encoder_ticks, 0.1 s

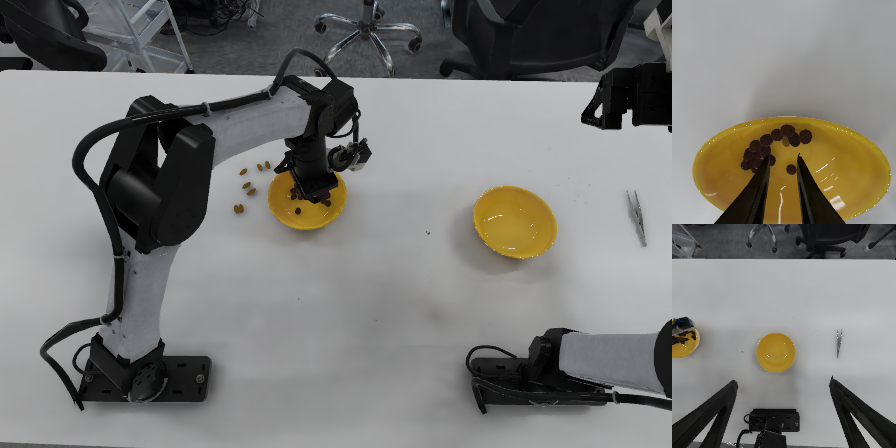R joints -14 78 99 -85 -7 -12, 276 -356 322, 47 1 -88, 0 -100 -1, 92. L joints -37 127 99 -61 0 27, 341 54 36, 1 0 -100, -90 -43 -1, 25. Camera -81 2 715, 46 1 -89, 1 -100 -1
1888,2932,3179,1085,1969,1914,92,1628,3496,3171,1352,2053,2361,25

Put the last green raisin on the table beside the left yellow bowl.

1888,2932,3179,1085,1969,1914,92,1628,3496,3172,1352,2053,2361,25
